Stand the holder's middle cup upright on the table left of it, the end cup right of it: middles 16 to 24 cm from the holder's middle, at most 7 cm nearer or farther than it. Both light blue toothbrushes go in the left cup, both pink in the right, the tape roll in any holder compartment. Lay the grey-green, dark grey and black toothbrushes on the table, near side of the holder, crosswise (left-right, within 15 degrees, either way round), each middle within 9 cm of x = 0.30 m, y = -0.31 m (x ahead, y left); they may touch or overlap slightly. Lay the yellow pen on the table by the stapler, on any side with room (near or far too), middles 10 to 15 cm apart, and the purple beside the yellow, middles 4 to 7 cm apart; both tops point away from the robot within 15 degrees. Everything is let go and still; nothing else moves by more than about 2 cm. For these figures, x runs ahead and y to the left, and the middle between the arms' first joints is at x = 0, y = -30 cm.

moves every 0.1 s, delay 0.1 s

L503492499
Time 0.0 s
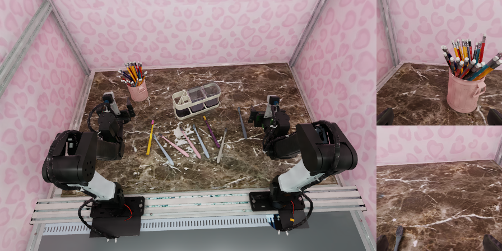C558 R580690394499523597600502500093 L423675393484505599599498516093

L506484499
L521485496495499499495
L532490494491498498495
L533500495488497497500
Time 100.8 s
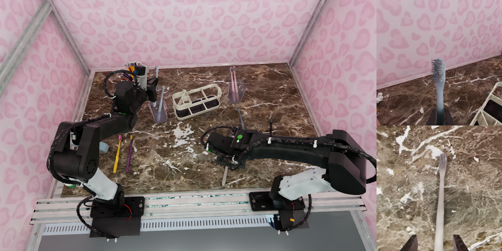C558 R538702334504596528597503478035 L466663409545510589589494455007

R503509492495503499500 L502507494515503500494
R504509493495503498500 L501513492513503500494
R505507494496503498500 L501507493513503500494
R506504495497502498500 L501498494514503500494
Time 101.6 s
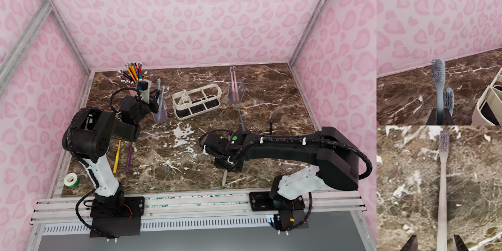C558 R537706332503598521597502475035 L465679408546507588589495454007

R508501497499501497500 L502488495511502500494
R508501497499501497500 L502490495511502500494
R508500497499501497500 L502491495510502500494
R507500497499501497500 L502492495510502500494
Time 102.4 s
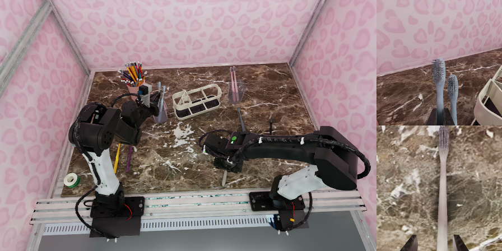C558 R537707331503598520597502475035 L465682407546504589589496454007

R508498498500501497500 L502488496507502501494
R508498498500501497500 L502488496507502501494
R508498498500501497500 L502488496507502501494
R508498498500501497500 L502488496507502501494
R508498498500501497500 L501488496507502500494
R508498498500501497500 L501489498506502500494
R508498498500501497500 L501492499504501500494
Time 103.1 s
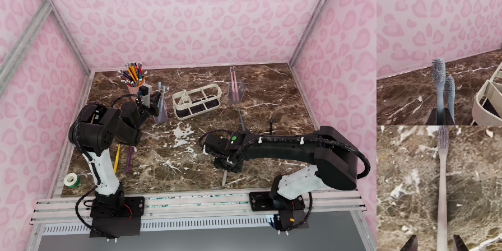C558 R537707331503598520597502474035 L465680406547501588588498453007

R508498498500501497500 L501495499
R508498498500501497500 L501496499
R507498499 L501496499
R505498499 L501496499
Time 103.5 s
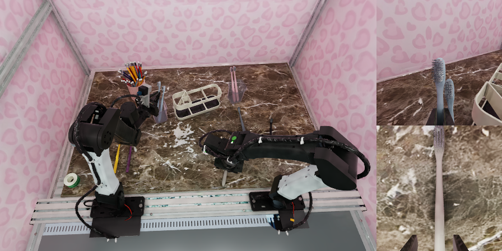C558 R538707331504598519596501474035 L465680406548500588588499452007

R504498500 L501496499
R503498500 L501496499
R503498501 L501497500
R503498501 L501498500
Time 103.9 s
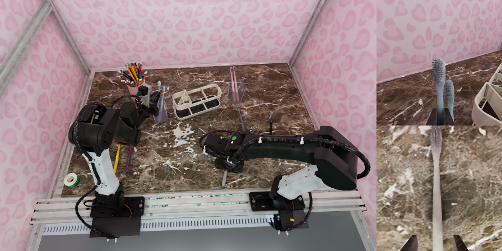C558 R538707331505598519596500473035 L465679406548500588588499452007

R503498501 L501498500
R503498501 L501498500
R503498501
R503498501
R502498501
R501498501
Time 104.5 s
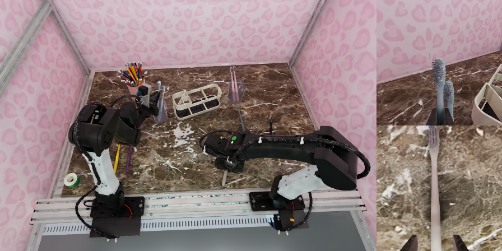C558 R539707331506598519596499473035 L465679406548499588588499452007

R501498501
R501498502
R500501501 L501498500501500500514
R499503501 L501498500501500500513
R499506501 L501499500501500500510
R498508502
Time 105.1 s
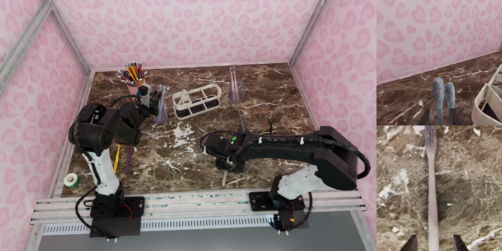C558 R539708330507598519596499473035 L465679406548498588588500452018

R497509502
R497510503
R496511503
R496511503
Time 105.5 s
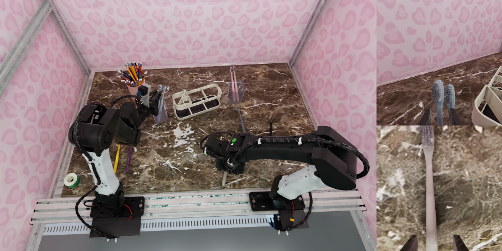C558 R539710330507598519596499473035 L465678406548498588588500452018

R496511503
R496511503
R497511503
R497511503
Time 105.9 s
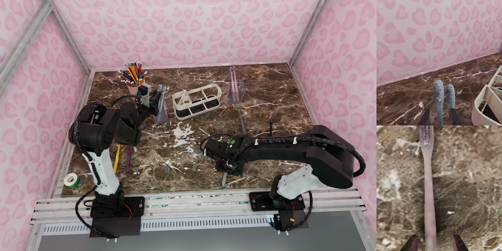C558 R539713330507598519596499473035 L465678406548498588588500452018

R497511503
R496511503
R500500500500500500500 L500500500
R500500500
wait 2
R499500501500500501465
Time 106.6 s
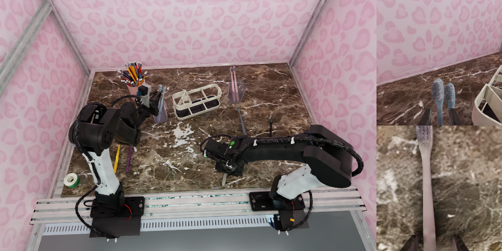C558 R539714330507598519596499473035 L465679406548498588588500452018

R499500501500500501465
R499500500500500500485
R498500500500500501490
R498500500500500501490
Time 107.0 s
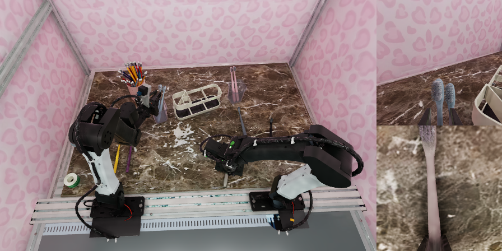C558 R539714330507598519596499473011 L465679406548498588588500452018

R499500501500500500490
L494492490
L489484480
L481481472499495499500
L474481471499488497500
R498487501500498501490 L467492472496481496507
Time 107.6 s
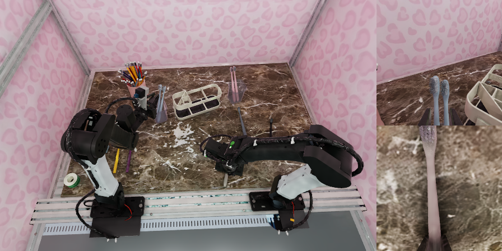C558 R539714330507598519596499473011 L463675399547498588589500453018

R497475501500496501490 L462501473492476494507
R493469504500488501490 L460504474491473493508
R490469507501481501490 L460504474492472492505
R490477509500475500490 L458507474491471492507
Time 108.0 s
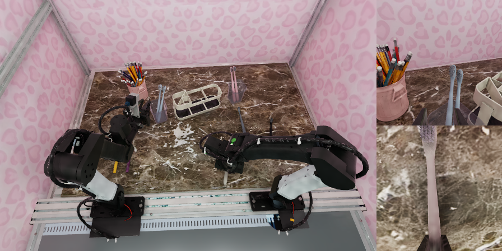C558 R538708331505598520597500477011 L454673389527501596596495473028

R490483510499472499490 L456511473490470492505
R486486512499470500490 L455512472490470492507
R482487513499469501490 L455515471489469492505
R479490513499468501490 L454518470488469493507
